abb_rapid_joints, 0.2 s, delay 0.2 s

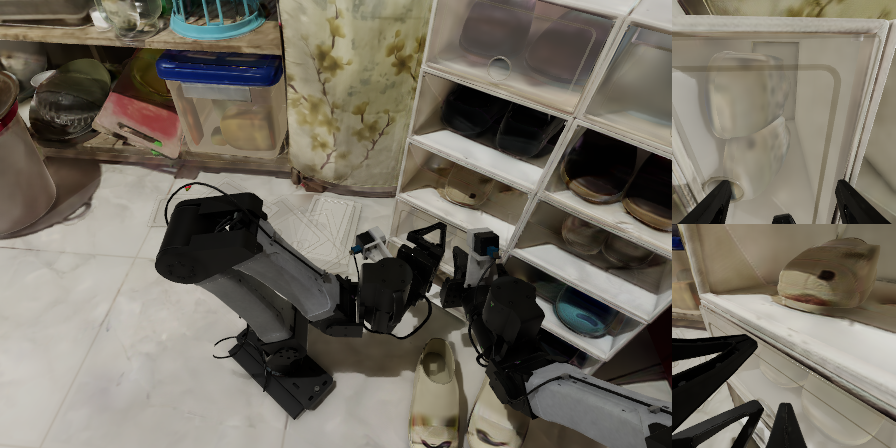R joints 62 110 59 43 12 1, 293 157 193, 64 76 -12, 76 -65 0, 0. L joints -48 65 11 54 -54 -89, 286 199 194, 99 10 -1, 1 -3 100, 76. Camera -196 5 786, 50 45 -74, 67 -74 0
T_ROB_R: MoveAbsJ [61.8,109.9,59.5,43.4,11.9,1.1], vmax, fine, tool0;
T_ROB_R: g_MoveTo 0.0;
T_ROB_L: MoveAbsJ [-47.7,65.3,10.5,54.0,-53.8,-89.0], vmax, fine, tool0;
T_ROB_L: g_MoveTo 76.4;

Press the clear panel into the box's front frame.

T_ROB_R: MoveAbsJ [61.0,111.0,61.2,42.3,13.2,1.1], vmax, fine, tool0;
T_ROB_L: MoveAbsJ [-52.2,61.3,9.6,52.3,-58.0,-88.8], vmax, fine, tool0;
T_ROB_L: g_MoveTo 75.6;
